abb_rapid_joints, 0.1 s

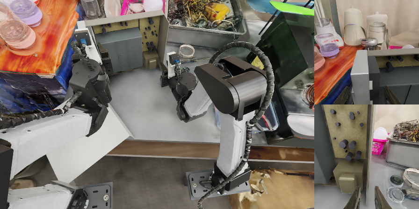R joints 16 125 37 85 2 -2, 464 -104 80, 97 23 -6, 24 -97 4, 23. L joints -23 88 34 55 -35 2, 420 152 224, 98 20 0, 20 -98 -4, 53. Camera 32 13 585, 43 -11 -89, -12 -99 6
T_ROB_R: MoveAbsJ [15.9,125.1,36.7,85.1,2.4,-2.0], vmax, fine, tool0;
T_ROB_R: g_MoveTo 23.4;
T_ROB_L: MoveAbsJ [-23.3,88.4,34.1,54.5,-34.6,2.4], vmax, fine, tool0;
T_ROB_L: g_MoveTo 52.8;

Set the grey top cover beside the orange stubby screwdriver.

T_ROB_R: MoveAbsJ [16.7,116.7,29.6,83.5,1.3,-3.4], vmax, fine, tool0;
T_ROB_R: g_MoveTo 24.4;
T_ROB_L: MoveAbsJ [-25.5,83.6,31.8,50.1,-37.3,0.7], vmax, fine, tool0;
T_ROB_L: g_MoveTo 53.9;
